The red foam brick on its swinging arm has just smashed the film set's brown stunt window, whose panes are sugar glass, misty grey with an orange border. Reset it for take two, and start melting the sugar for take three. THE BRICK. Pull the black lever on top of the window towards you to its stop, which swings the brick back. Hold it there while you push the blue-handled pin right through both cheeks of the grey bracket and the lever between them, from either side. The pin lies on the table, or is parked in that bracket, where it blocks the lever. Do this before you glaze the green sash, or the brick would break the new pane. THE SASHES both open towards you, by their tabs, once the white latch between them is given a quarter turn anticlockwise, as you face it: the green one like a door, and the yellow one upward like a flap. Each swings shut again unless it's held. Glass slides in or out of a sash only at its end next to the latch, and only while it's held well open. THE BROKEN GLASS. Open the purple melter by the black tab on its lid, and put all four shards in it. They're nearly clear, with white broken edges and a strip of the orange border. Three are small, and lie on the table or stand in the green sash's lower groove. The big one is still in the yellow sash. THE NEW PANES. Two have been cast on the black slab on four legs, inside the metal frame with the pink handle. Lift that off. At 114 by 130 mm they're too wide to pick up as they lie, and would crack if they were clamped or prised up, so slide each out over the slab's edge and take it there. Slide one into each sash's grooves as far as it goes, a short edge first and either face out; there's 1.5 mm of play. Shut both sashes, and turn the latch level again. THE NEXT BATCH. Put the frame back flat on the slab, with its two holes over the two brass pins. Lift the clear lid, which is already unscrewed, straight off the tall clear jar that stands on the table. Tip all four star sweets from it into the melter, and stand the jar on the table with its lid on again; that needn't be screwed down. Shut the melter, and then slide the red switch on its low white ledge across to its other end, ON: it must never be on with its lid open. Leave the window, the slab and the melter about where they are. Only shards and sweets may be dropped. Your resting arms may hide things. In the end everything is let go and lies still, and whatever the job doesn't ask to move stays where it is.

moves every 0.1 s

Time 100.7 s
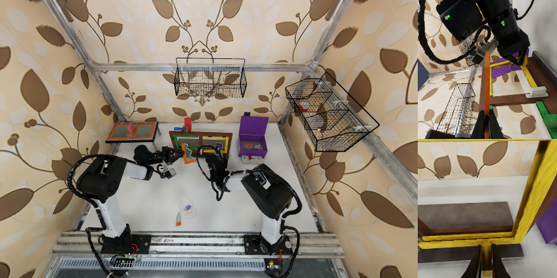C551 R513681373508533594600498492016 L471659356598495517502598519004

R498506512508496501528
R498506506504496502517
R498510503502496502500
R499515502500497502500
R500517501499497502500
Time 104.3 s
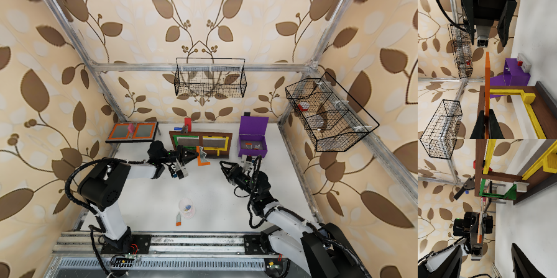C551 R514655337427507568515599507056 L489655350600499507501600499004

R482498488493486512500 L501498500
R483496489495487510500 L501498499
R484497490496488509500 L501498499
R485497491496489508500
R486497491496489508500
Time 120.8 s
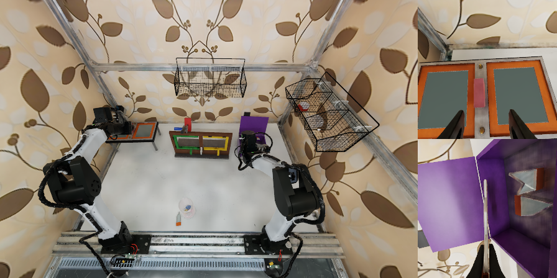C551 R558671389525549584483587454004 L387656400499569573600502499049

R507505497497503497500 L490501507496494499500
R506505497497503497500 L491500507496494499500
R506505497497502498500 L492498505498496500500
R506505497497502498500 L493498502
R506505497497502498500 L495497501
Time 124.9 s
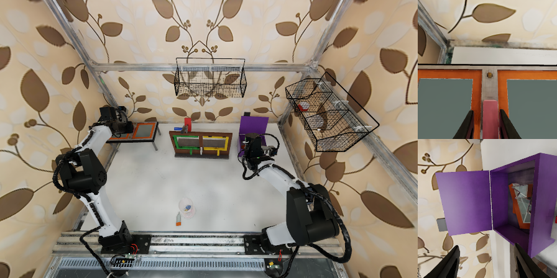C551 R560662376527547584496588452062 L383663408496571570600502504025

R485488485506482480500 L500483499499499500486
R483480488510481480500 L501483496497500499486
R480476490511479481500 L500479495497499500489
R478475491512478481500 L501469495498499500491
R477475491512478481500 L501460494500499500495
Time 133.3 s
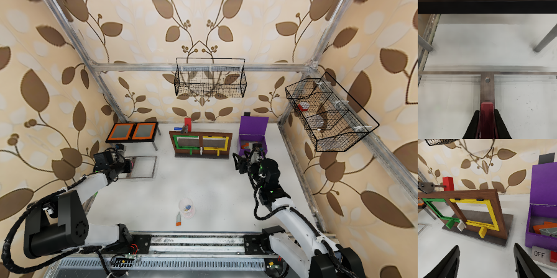C551 R536650351458521588590525536062 L389683358495571571600503505014

L504521496
L504522495
L504521494
L504519493
L504516493
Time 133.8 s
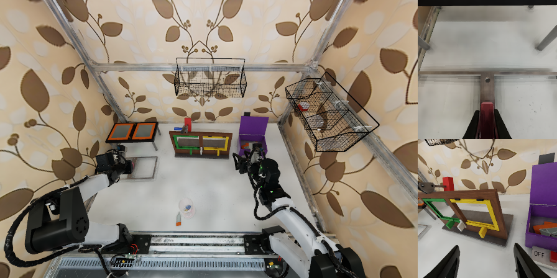C551 R536650351458521588590525536062 L389686359494570571600503505014

L504515494497500499490
L504515493497500498490
L504515493497500498490
L504516492496501498490
L504516492496501498490
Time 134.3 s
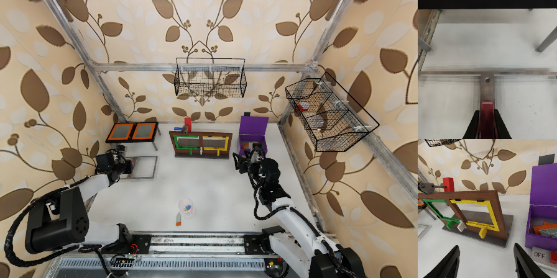C551 R536650351458521588590525536062 L389685359494569572600503505014

L505516492496501498490
L505516492496501498490
L505516492496501498490
L504516492496501498490
L504516492496501498490
L505516492496501498490
L505516492496501498490
L505516492496501498490
L504516492496501498490
L505516492496501498490
L505516492496501498490
L505516492496501498490
L504516492496501498490
L504516492496501498490
L504514493496501499490
L504510495
L504509495
L504509495
L503512495
L504514495
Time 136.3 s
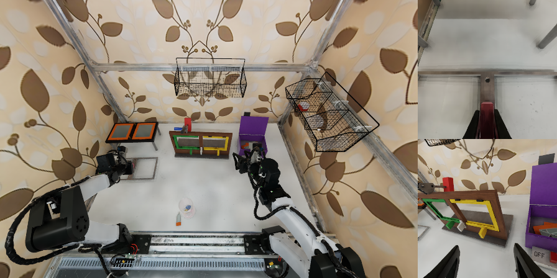C551 R536650351458521588590525536062 L389687358495570571600503505014

L504517495
L504518495
L503518495
L503520494
L503522493497500500490
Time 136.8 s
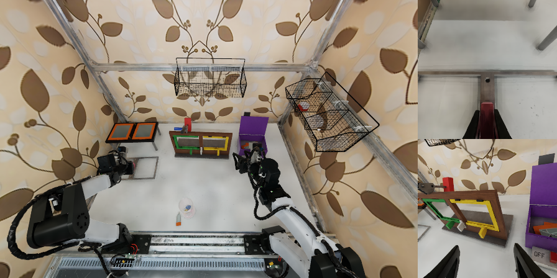C551 R536650351458521588590525536062 L390688360495569573600502505014

L500500500500500500490
L500500500500500500490
hold
L500502499
L500504499
L500507499
L500509499
L500511499
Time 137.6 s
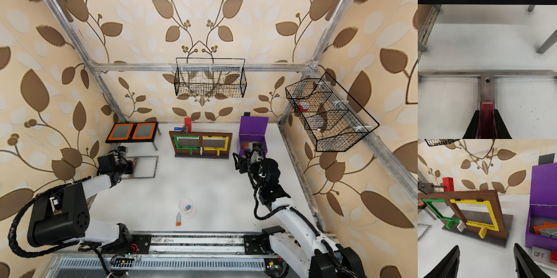C551 R536650351458521588590525536062 L389688361495567574600502505014

L500500500500500500490
L500500500
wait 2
L500503499
L500505499
L500507499
L500509499
L500508499
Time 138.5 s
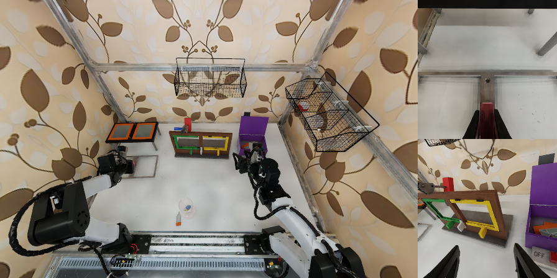C551 R536650351458521588590525536062 L389688361495566575600502505014

L500509499
L501509498499500500534
L501509497499500500534
L501510496498500500524
L502514493496500499500
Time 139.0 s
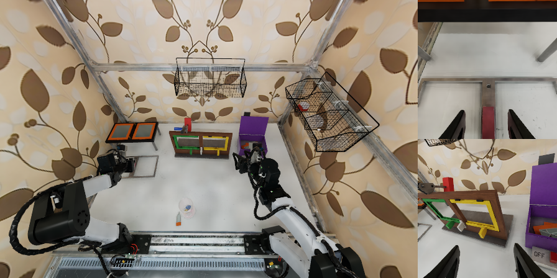C551 R536650351458521588590525536062 L389686363494563578600503505046

L502516492495500499500
L503516491494500499500
L503517491494500498500
L503517491494500498500
L503499484494500498500
L503481477494500499500
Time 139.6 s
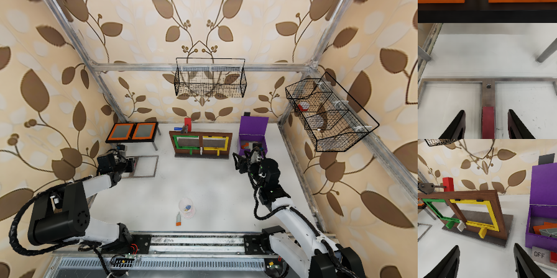C551 R536650352458521588590525536062 L389685362494563577600503505046

L501467487494500499493
L499461503495501499493
L496476518493501498500
L497495520489501497500
L498508522487501496500
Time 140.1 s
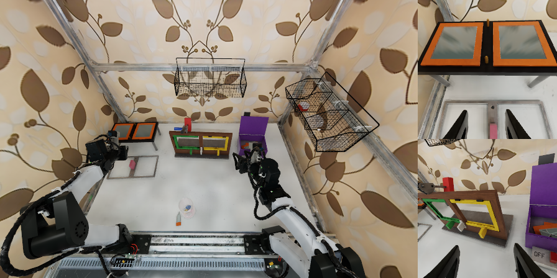C551 R536650352458521588590525536062 L386664371493559581600504506040

L499516512487501496500
L499510514490501497500
L499505518491501497500
L497499527492501497500
L500503519492501497500
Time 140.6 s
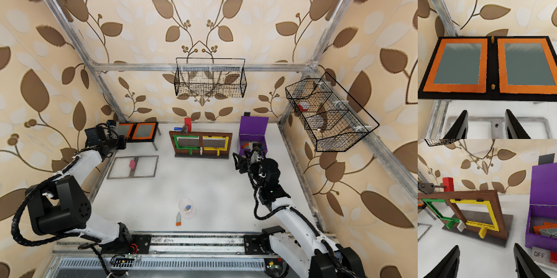C551 R536650352458521588590525536062 L382659383493560580600504505040

L500507518491501497500
L499510520490500497500
L496508529491500497500
L493511531491500497500
L490516531491500497500
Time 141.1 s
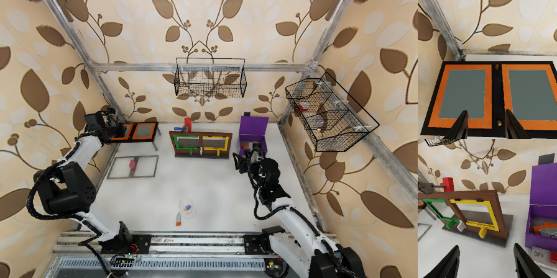C551 R536650352458521588590525536062 L379653397494560580600504505040

L489520529491500497500
L486527528490500497500
L485531527491500497500
L485533526491501497500
L488532516491501496500
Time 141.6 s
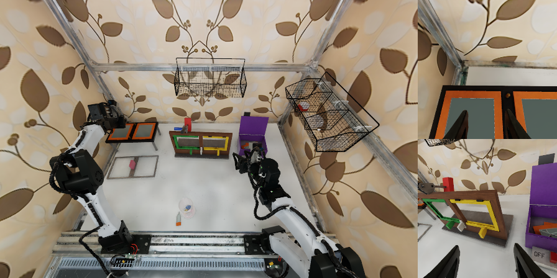C551 R536650352458521588590525536062 L374654413494560580600504505040

L488531512491501497500
L490529509492501497500
L491528510493501497500
L492530507492501497500
L493530504492501497500
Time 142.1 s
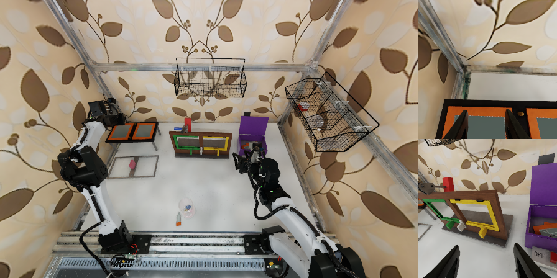C551 R536650352458521588590525536062 L370656420494560579600503505040

L494529502492502497500
L495528501492502498500
L495527501492502498500
L496528501492501498500
L496529501492501497500
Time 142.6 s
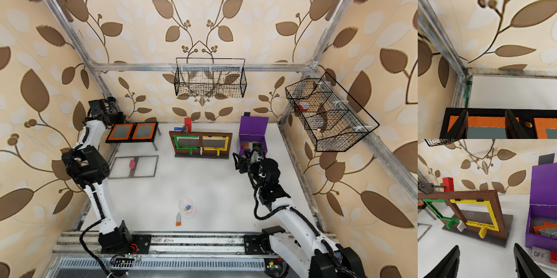C551 R536650352458521588590525536062 L368657423494560580600503505040

L497529498492501497500
L498528496492501497500
L499527493492501497500
L499526494492501498500
L499525494492501498500
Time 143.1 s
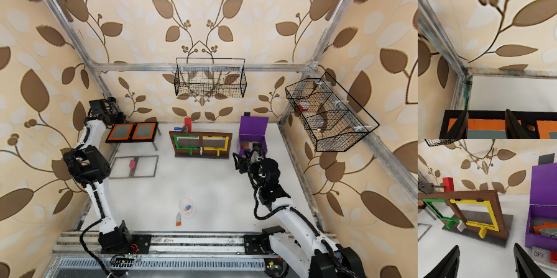C551 R536650352458521588590525536062 L367658424494561579600503505040

L499525494492501498500
L499525494493501498500
L499526494493501498500
L499527494493501498500
L499527494493501498500
L499527494493501498500
L499527494493501498500
L499527494493501498500
L499527494493501498500
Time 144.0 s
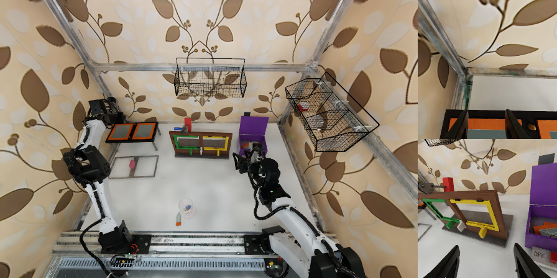C551 R536650352458521588590525536062 L367659424495562579600503505040

L500524495493501498500
L501517496495501498500
L502509497497501498500
L501502498
L501502498
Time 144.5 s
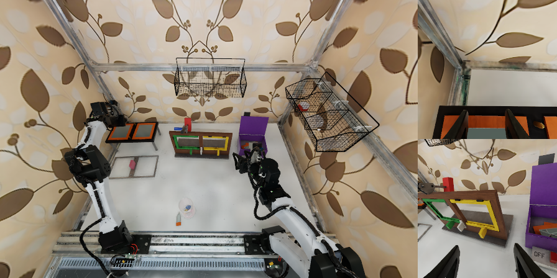C551 R536650352458521588590525536062 L367664423496565576600501504040

L501502498
L501501499
L501502499
L501501499
L501501499
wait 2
L500504499
L500507500
L499508500
L499511500
L498513500
L498512501
L499510502
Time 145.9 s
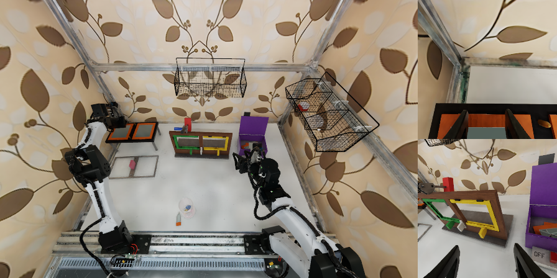C551 R536650352458521588590525536062 L367667422497566575600500504040

L499509502
L500510502
L500510502
L499508503
L500509502
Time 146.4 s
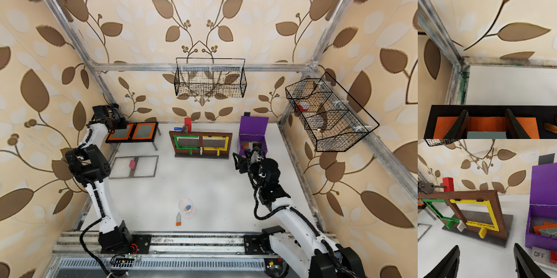C551 R536650352458521588590525536062 L366669423497566575600501504040

L500512501
L500514500
L500517498
L500519497
L500500500500500500500
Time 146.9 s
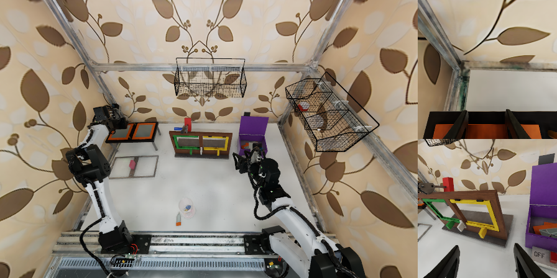C551 R536650352458521588590525536062 L366670424497562578600501503040

L500500500500500500500
hold
hold
L500507497
L500514494
L500515487
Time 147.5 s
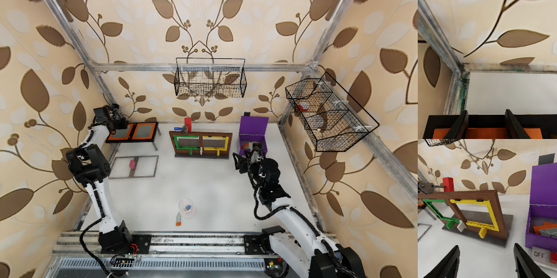C551 R536650352458521588590525536062 L366670425497559580600502502040

L500516478497499500500
L500517470494499499500
L499517466493499499500
L499519464492499498500
L499520463492499498500
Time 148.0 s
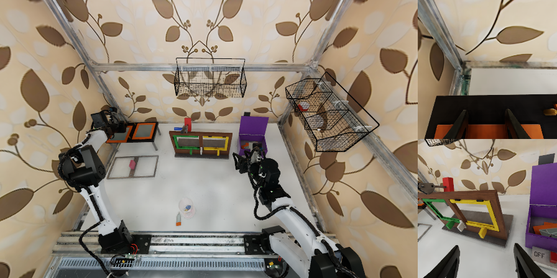C551 R536650352458521588590525536062 L366669418497556583600502502040

L499521463491499498500
L500522463491499499500
L500523462491499499500
L501524461490499498500
L501523469490499498500
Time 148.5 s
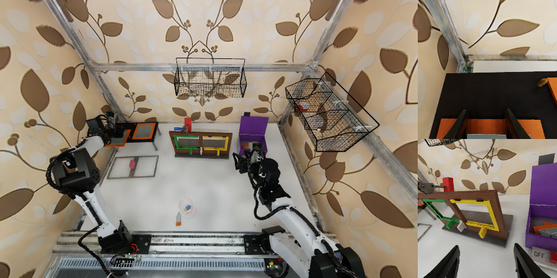C551 R536650352458521588590525536062 L365669409497555584600503502040

L501522477490499498500
L502524482490499498500
L502524482490498498500
L502508485489498498500
L502493487489498498500
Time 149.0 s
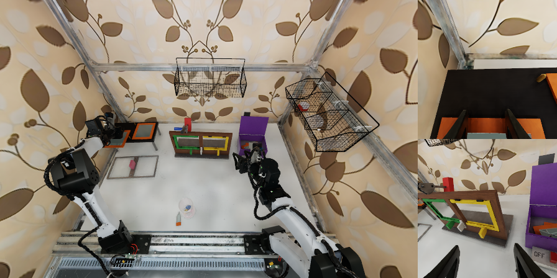C551 R536650352458521588590525536062 L365669408497556583600503502040

L502477490490498498500
L502463494492498499500
L501464497496499500500
L501473498
L502489495
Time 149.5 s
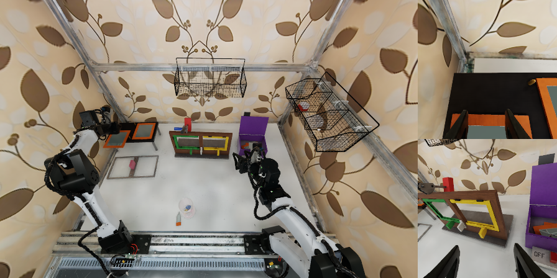C551 R536650352458521588590525536062 L365662407498562578600500502040

L503493495
L502489497
L501487499
L501486500502499502500
L501486500502499502500
L500486500503499502500
L501486500503499502500
L500486500502499502500
L500486500502499502500
L501486500503499502500
L500486500502499502500
L500486500502499502500
L500486500503499502500
L501486500503499502500
L501486500502499502500
L501486500502499502500
L500486500502499502500
L500486500503499502500
L501486500503499502500
L501486500502499502500
L500486500502499502500
L500486500502499502500
L501483486502499502500
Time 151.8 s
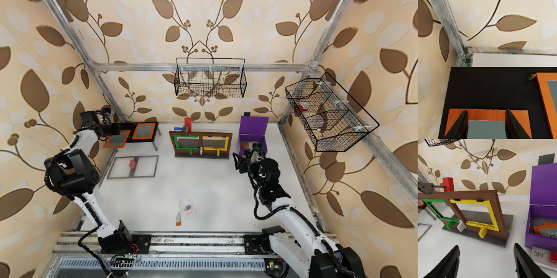C551 R536650352458521588590525536062 L366664406499565576600499502040

L501481472502499502500
L502479459503499502500
L500470455505499503500
L499466471508500504500
L501470473508501504500
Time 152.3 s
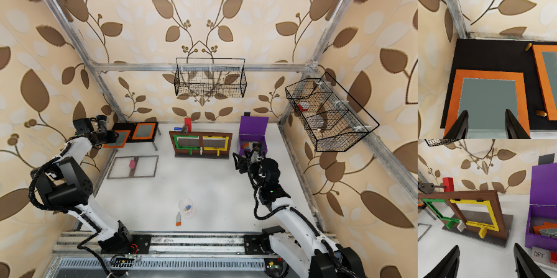C551 R536650352458521588590525536062 L366663391497567574600499505040

L504477470507502503500
L505484469505502502500
L503480466505501503500
L503478465506501503500
L504480468506502503500
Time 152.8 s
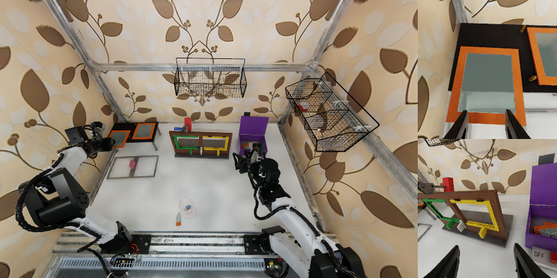C551 R536650352458521588590525536062 L366662377497567575600499505040

L504481466506502503500
L504482464506502503500
L505486468505502502500
L505486476505503507529
L505489483506505512529
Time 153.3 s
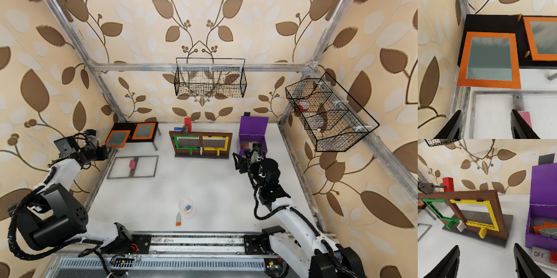C551 R536650352458521588590525536062 L366661364496565576600502504060

L505494490506507518516
L501494497507507524500
L497491504508506528500
L495490507509506530500
L496488508510506531500
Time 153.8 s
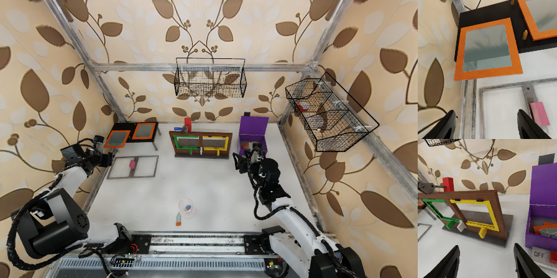C551 R536650352458521588590525536062 L367666362489561578597524495068

L495486508510506532500
L495485508511506532500
L495483509511506533500
L495482509511506533500
L495482509511506532500
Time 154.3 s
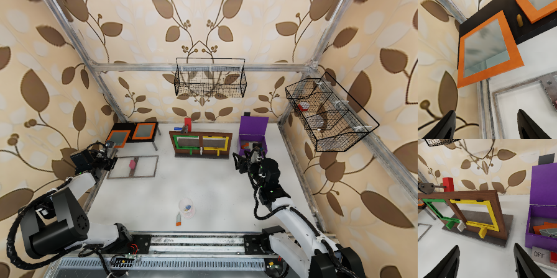C551 R536650352458521588590525536062 L367669363478551583583554488068

L495484509511506532500
L496488509511506531500
L497491509510506531500
L497491509510505531500
L498487509510505531500
